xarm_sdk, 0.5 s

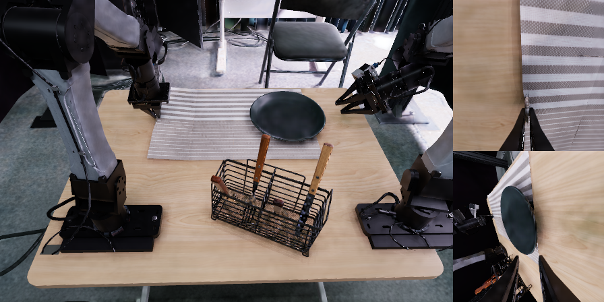R 293 -237 79, 13 76 -64, -12 -63 -77, 32. L 325 267 27, 15 -1 -99, 1 -100 2, 9. Camera -284 80 552, 67 -1 -75, -1 -100 1
right.set_servo_cartesian([293.4, -237.1, 79.4, -129.9, 0.6, -10.0])
right.set_gripper_position(287)
left.set_servo_cartesian([324.6, 266.6, 27.3, 179.0, -8.6, 0.9])
left.set_gripper_position(78)

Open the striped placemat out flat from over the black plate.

right.set_gripper_position(289)
left.set_servo_cartesian([319.3, 268.4, 25.7, 179.8, -7.2, 0.3])
left.set_gripper_position(0)
